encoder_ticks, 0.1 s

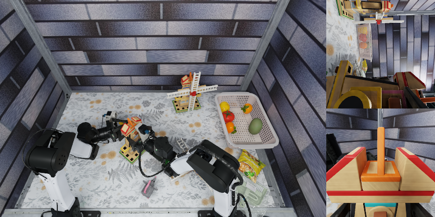R joints 50 108 43 67 0 -1, 325 76 168, 65 76 2, 76 -65 1, 73. L joints -7 111 37 83 65 -97, 360 104 160, 30 -95 7, -3 6 100, 63. Camera -120 -59 874, 64 0 -77, 0 -100 0
2614,3273,2532,2809,2052,2041,73,1965,3305,2465,2995,2784,941,63

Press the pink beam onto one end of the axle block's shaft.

2613,3266,2541,2787,2055,2044,32,1947,3293,2451,2992,2814,965,22
